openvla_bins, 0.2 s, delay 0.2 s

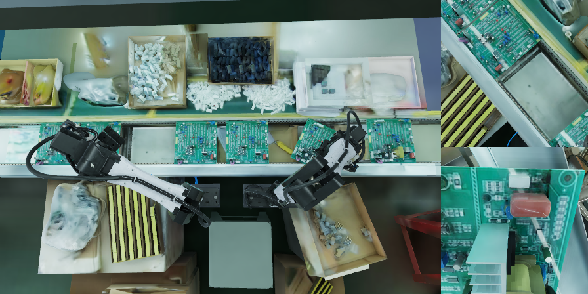R 396 45 1079, 2 21 98, -45 87 -18, 43. L -365 2 825, -35 -14 93, 65 -75 13, 92. Camera 1234, -5 -19 -98

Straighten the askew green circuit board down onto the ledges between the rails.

131 124 129 128 123 100 0 128 128 128 128 128 128 255
